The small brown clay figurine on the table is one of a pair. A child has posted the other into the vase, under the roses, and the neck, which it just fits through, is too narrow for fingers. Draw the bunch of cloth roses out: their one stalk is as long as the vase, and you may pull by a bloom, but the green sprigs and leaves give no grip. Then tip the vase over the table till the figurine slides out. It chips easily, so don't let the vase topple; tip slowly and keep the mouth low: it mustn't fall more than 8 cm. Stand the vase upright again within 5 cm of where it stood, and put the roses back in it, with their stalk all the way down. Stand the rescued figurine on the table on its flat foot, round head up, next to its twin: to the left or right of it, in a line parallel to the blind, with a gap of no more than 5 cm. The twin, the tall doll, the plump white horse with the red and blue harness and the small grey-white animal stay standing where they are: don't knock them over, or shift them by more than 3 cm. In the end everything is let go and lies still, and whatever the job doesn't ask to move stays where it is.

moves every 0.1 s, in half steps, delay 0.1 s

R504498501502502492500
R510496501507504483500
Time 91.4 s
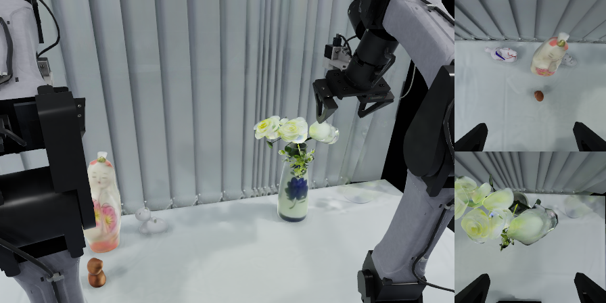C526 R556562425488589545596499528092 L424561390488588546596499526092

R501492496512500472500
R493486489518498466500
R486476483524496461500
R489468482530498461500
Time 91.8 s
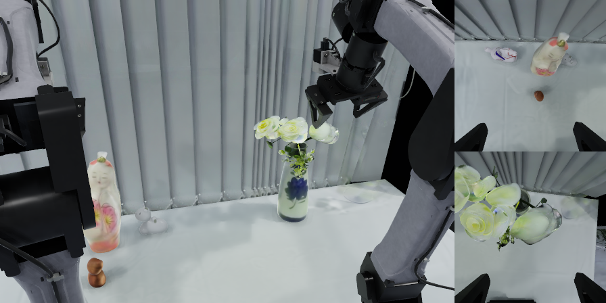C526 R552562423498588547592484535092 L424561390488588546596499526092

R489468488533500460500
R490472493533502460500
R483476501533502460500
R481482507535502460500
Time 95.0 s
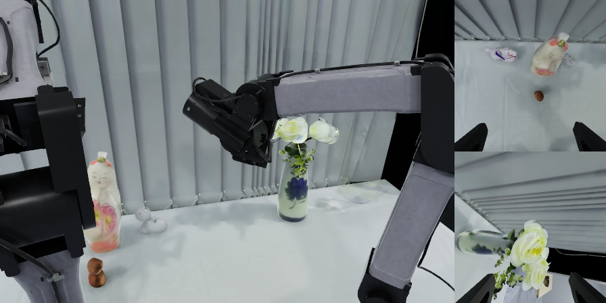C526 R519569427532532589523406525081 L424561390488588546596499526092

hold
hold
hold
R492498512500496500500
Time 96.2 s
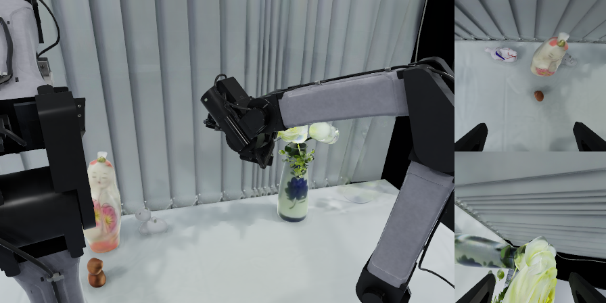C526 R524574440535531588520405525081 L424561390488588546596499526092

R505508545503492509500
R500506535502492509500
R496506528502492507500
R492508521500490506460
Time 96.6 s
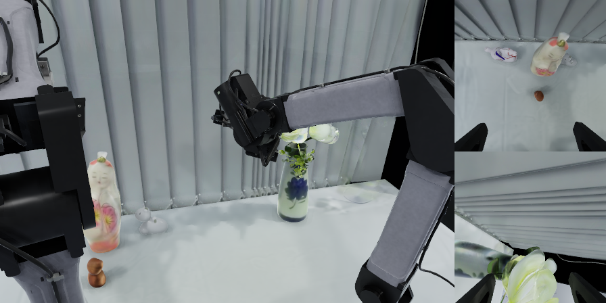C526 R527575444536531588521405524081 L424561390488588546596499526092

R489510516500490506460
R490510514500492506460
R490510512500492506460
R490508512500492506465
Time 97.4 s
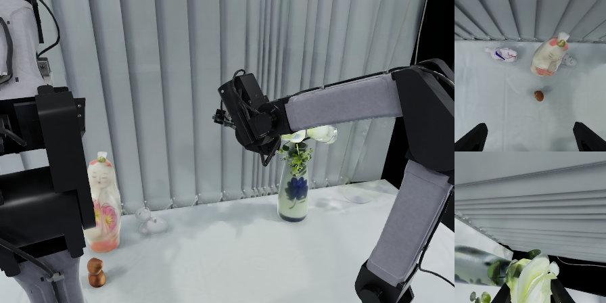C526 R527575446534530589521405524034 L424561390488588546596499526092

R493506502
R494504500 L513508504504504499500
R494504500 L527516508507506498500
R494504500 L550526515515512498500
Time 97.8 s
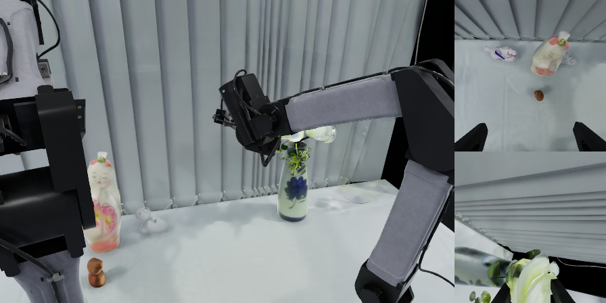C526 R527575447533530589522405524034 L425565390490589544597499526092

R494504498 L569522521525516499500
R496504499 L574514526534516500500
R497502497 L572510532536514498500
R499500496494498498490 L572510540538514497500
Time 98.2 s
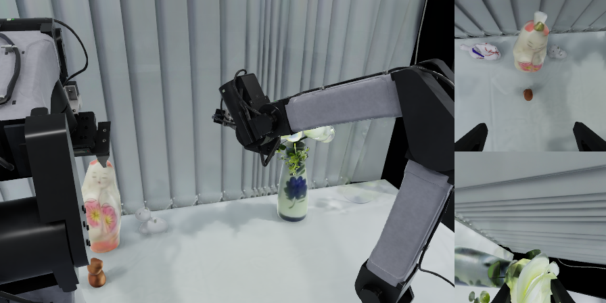C526 R526575447533530589522405524034 L435572391495587549599497516092

R502500494493498496490 L573514543537514496500
R504498495493498494490 L551502538532508497500
R502486492493496494490 L549498538534508498500
R500472492492494493490 L553500539537508496500
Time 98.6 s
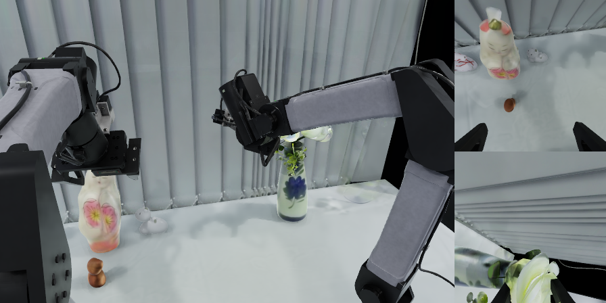C526 R526576447532531590522406525034 L447579394502582557600493506092

R501460490492492493490 L568512537537512496500
R503460490492492493490 L550498534532506497500
R508446488496492493490 L547494539535504496500
R510430486498490493490 L552494543537506496500
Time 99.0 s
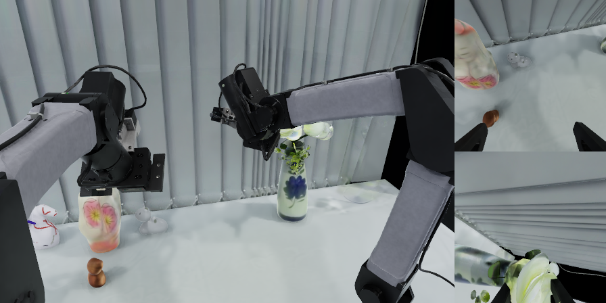C526 R524574447528535590520407530034 L457586396509577563600491496092

R513410485502490494490 L565506540539510495500
R515410486506494495490 L550494536535506496500
R521398485507494496490 L549488540537504494500
R524396484507494496490 L553484545540506493500
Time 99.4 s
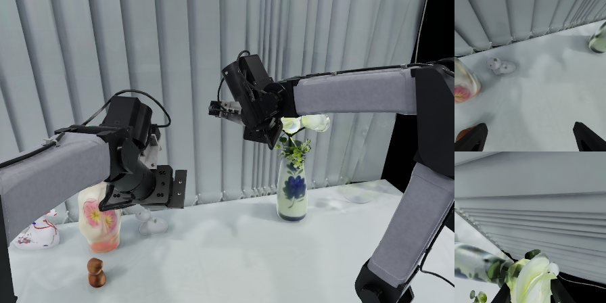C526 R522569445519539590517408536034 L468593399516571569599491487092

R524388484507492496490 L567496543540510491500
R527398485509496497490 L551488538536506492500
R528400483509496497490 L554488543536506492500
R528400483507496496490 L559490547536506490500
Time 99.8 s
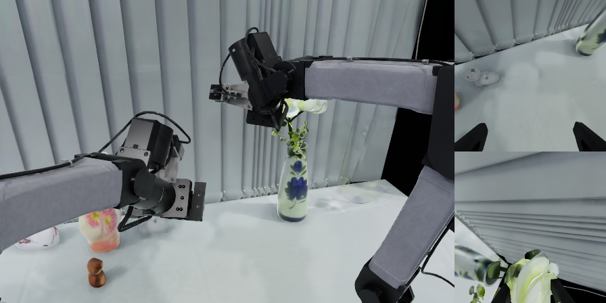C526 R521560444512539591515408537034 L477598402523563574597491478092

R530392482507494496490 L572504544536510490500
R532402482509498497490 L556494537532506491500
R535402479507496496490 L558484544537506488500
R536402477508496494490 L564478552539508487500
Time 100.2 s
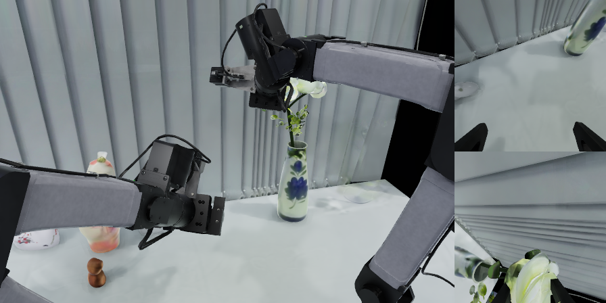C526 R521551443506540592514409539034 L486605404528559576595492470092

R538390478508494494490 L576490552539512487500
R537410482508498494490 L556482542533508489500
R535410481508496494490 L557470546537508488500
R533408481508494494490 L564464552539510487500
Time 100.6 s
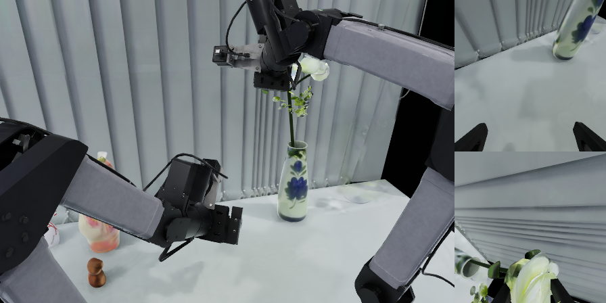C526 R521541442499540592512409540034 L496610409536551579593492463092

R531396480507490496490 L576478554539514487500
R528392483511488499490 L582484554539516489500
R521404485509484497490 L587470559544518486500
R516420488507482496490 L591458560546518485500
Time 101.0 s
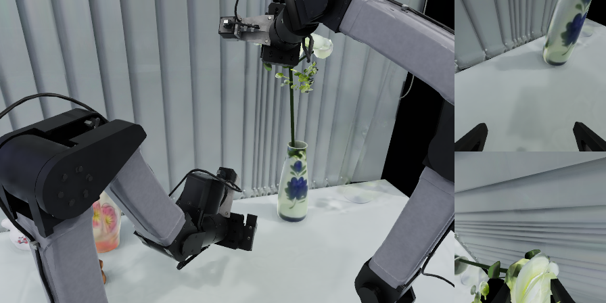C526 R522528440490537593512408538034 L504618413541546579590494457092

R517436486508476494490 L594444570547518481500
R517448484508472494490 L596440570546518480500
R520462483506476493490 L580440559539516482500
R521456473509468497490 L575444556534516485500
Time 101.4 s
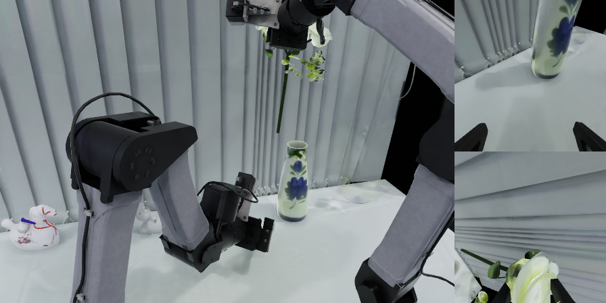C526 R522523440478537590508409540034 L515621422547536581587498451092

R525448466513460498490 L571452555529516486500
R546448466515456498490 L564458550526514489500
R559448463517456499490 L554466537521512492500
R561452470515466498490 L537466522517510492500
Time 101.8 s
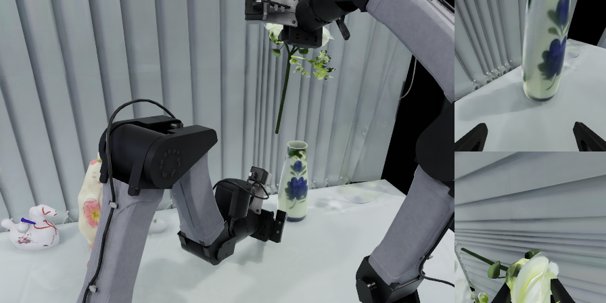C526 R527522441462538584503409542034 L523620430551528581585499447092

R548458472516474496490 L530464513515508492500
R534462477514480496490 L525466507515508492500
R529464479514486494490 L523468507513508491500
R528464483514492494490 L523468507512508493500
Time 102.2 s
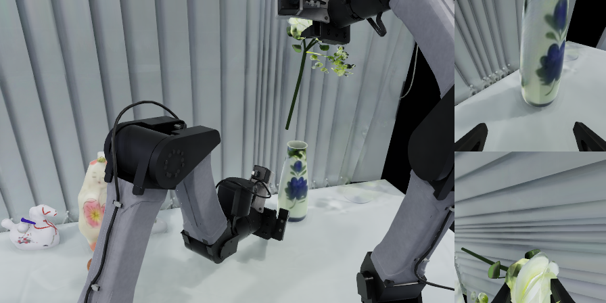C526 R537519440451535580500409541034 L524619431552526581584500446092

R520470487512496493490 L523470507512506493500
R521474492511500493490 L519472506510506495500
R523478494509502492490 L514482502507504496500
R528476498509504492490 L506492500
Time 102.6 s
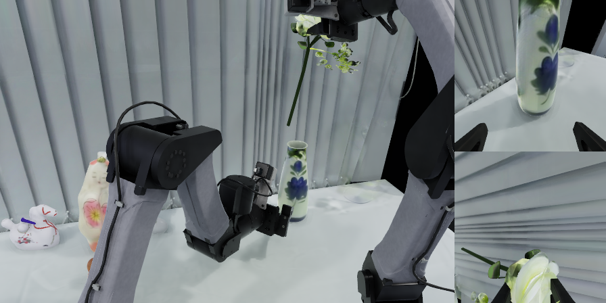C526 R538518440448534579500408539034 L526616432555522581583500444092

R530476496509506492490
R530476496509506492490
R526478495509506492490
R519478493509506492490
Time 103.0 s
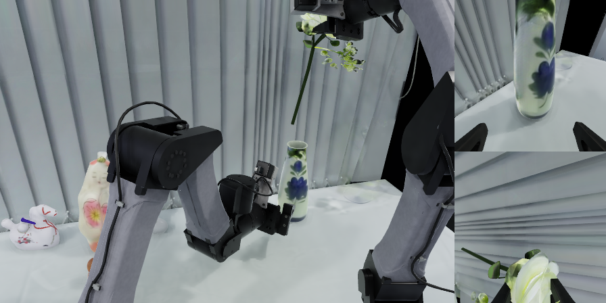C526 R541518441449534579500408539034 L527615432555520581582500443092

R515480492509506492490
R513480491509506492490
R513480491509506492490
R513480491509506492490
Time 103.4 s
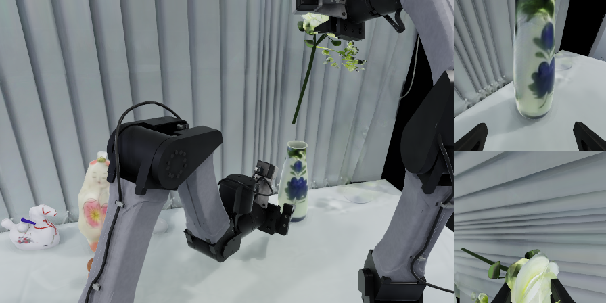C526 R541518441448533579500408539034 L527615432556520581582500443092

R513482491509506492490
R514488496506506493490
R511494497504506495490
R509496497501506496490
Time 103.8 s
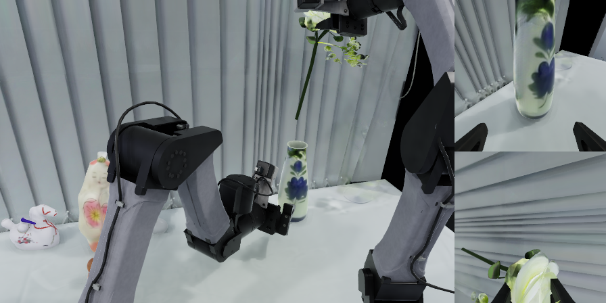C526 R542516441449532580498407536034 L527615432556520581582500443092

R506496495
R503496497
hold
R499498498
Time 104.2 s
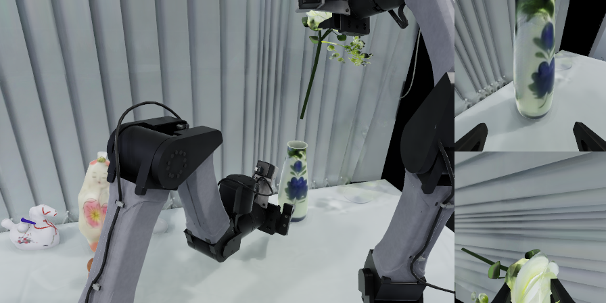C526 R543516441452533581497407536034 L527615432556520581582500443092

R499498498
R499498498
R499498498
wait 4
L506502508
L512502516
L526504533502500499500
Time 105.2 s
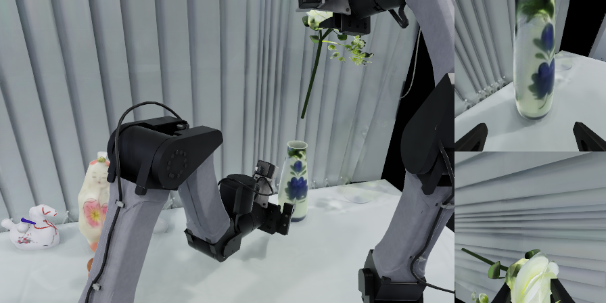C526 R543515440452533581497407536034 L528615433556519581582500443092

L535508544
L543514552500500500500
L542514550500500500500
L530512538
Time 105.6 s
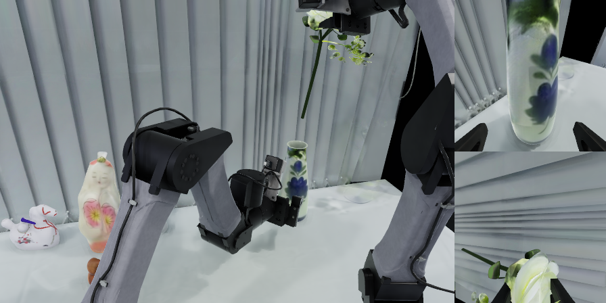C526 R543515440452533581497407536034 L534615440556516581582500443092

L524516530498500501500
L519516527498500501500
L519516527500500500500
L515516519
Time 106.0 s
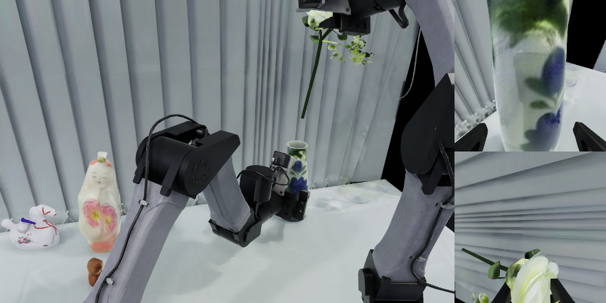C526 R543515440452533581497407536034 L539615446557514581582500443092

L510516515500500500500
L509512513
L511510514502500499500
L509508513
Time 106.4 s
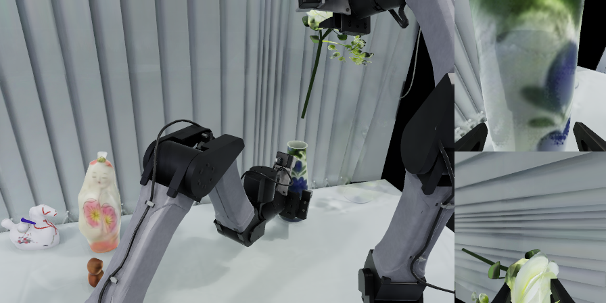C526 R543515440452533581497407536034 L541616449557513581582500442092

L509508513503500497500
L507504512
L504498507
L501496504
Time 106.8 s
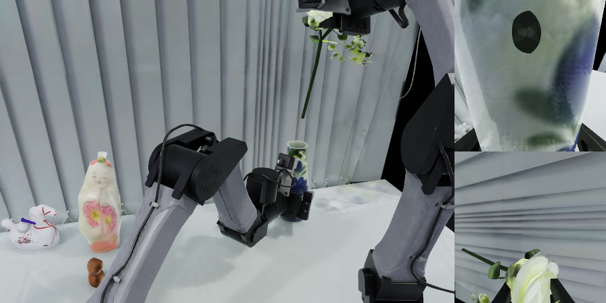C526 R543515440452533581497407536034 L542618451557512581582500442092

L499494502
L499494502
L499494502
L499494502
L499494502
L499494502
L499496502
L499496502
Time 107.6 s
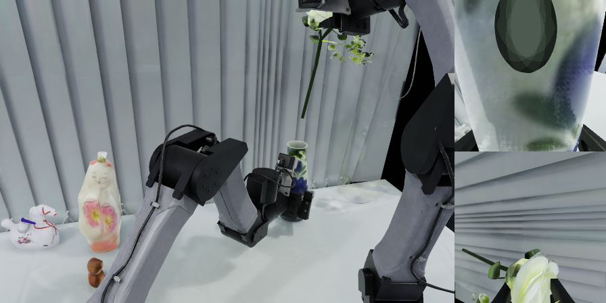C526 R543515440452533581497407536034 L543618451557511581582500442092

hold
hold
hold
hold
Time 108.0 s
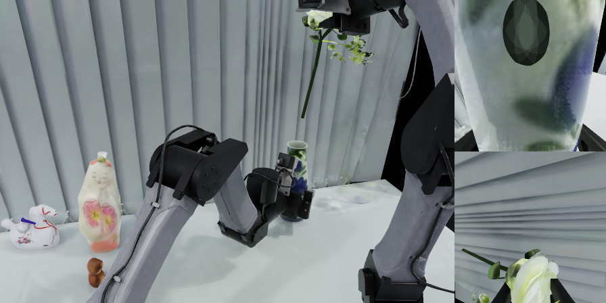C526 R543515440452533581497407536034 L543617451557511581582500442092

hold
L500500500502500501460
L500500500502500501460
L501500498502500501460
L500502500500500500460
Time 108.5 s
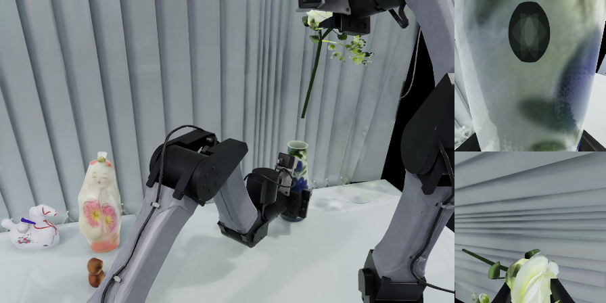C526 R543515440452533581497407536034 L543617451557510581582500442081

L500502500500500500460
L500492500
L500484500
L498460499
L498438499
L487422488498502508490
L476406476496504513490
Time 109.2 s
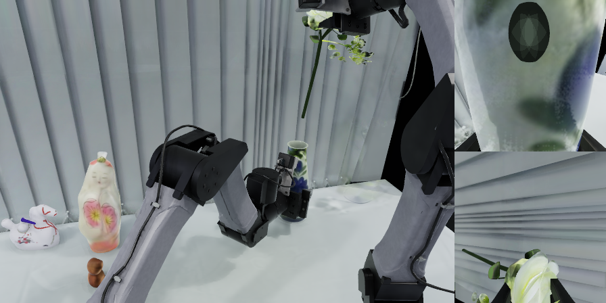C526 R543515440452533581497407536034 L543617451557512581582500442081

L457404456495506524490
L442400443498510529490
L445400452504510522490
L440398455506510523490
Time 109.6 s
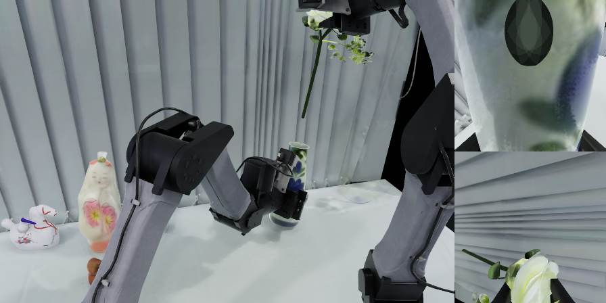C526 R543515440452533581497407536034 L536616443557532576579507438081

L437400452508512523490
L443402452508512521490
L442402449510514522490
L441404447512514524490
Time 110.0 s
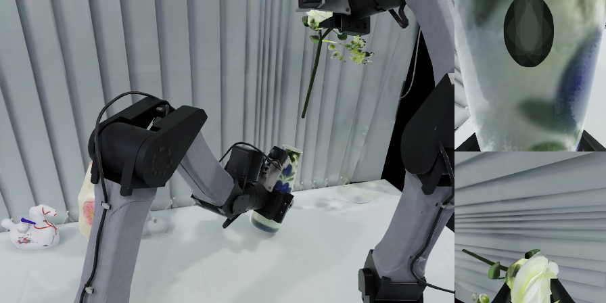C526 R543515440452533581497407536034 L527614436554546570574515434081

L446414451511514520490
L443422447508514523490
L439430444507514525490
L443436447508512523490
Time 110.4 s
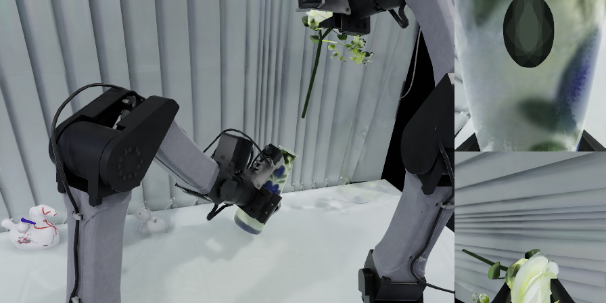C526 R543515440452533581497407536034 L518612428550557565567523429081

L438440442505514525490
L436446441505514526490
L441450445503514524490
L438456442503514526490
